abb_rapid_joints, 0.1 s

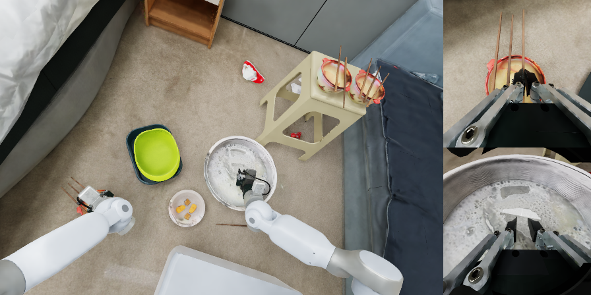R joints -15 81 -73 61 88 5 41, 573 57 82, 72 18 -67, 25 -97 0, 25. L joints 68 -19 17 -91 -131 -26 -47, 247 582 77, 15 48 -87, 95 -31 0, 6. Camera 194 302 1025, 43 -11 -90, 29 -92 26
T_ROB_R: MoveAbsJ [-14.6,80.6,-72.9,60.8,88.2,5.1,41.4], vmax, fine, tool0;
T_ROB_R: g_MoveTo 24.8;
T_ROB_L: MoveAbsJ [67.5,-19.3,16.9,-91.2,-130.7,-25.6,-47.4], vmax, fine, tool0;
T_ROB_L: g_MoveTo 5.7;

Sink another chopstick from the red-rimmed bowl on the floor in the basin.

T_ROB_R: MoveAbsJ [-14.4,80.6,-72.9,60.9,88.1,5.2,41.5], vmax, fine, tool0;
T_ROB_R: g_MoveTo 26.1;
T_ROB_L: g_MoveTo 2.3;
